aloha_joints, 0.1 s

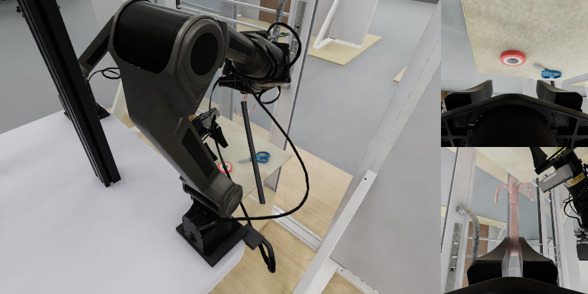R joints 6 71 -35 67 38 -92, 274 -141 944, 52 63 -57, -77 64 0, 10. L joints -39 141 -50 36 -49 -4, 268 -44 662, 23 -76 -61, 95 30 -1, 72. Camera -211 -528 1276, 53 53 -66, 71 -70 1
[-0.687, 2.465, -0.865, 0.628, -0.850, -0.076, 0.84, 0.112, 1.239, -0.610, 1.162, 0.660, -1.597, 0.12]

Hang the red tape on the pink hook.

[-0.706, 2.433, -0.897, 0.632, -0.850, -0.085, 0.83, 0.112, 1.239, -0.610, 1.162, 0.660, -1.597, 0.00]
